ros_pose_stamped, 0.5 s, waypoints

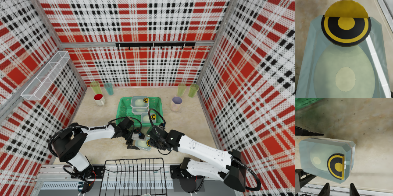R 142 -103 120, 30 31 -90, -21 -90 -38, 27. L 173 -13 37, -16 -67 -72, -97 24 0, 94. Camera -123 -72 866, 65 1 -76, 0 -100 -1
right_pose: {position: {x: 0.1416, y: -0.1034, z: 0.1204}, orientation: {x: -0.966, y: 0.135, z: -0.128, w: 0.179}}
right_gripper: {position: 0.0271}
left_pose: {position: {x: 0.1728, y: -0.0126, z: 0.0367}, orientation: {x: 0.573, y: -0.730, z: 0.229, w: 0.292}}
left_gripper: {position: 0.0937}

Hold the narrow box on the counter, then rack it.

right_pose: {position: {x: 0.1414, y: -0.1035, z: 0.1209}, orientation: {x: -0.966, y: 0.136, z: -0.127, w: 0.181}}
right_gripper: {position: 0.0278}
left_pose: {position: {x: 0.1701, y: -0.0130, z: 0.0385}, orientation: {x: 0.572, y: -0.726, z: 0.227, w: 0.305}}
left_gripper: {position: 0.0940}
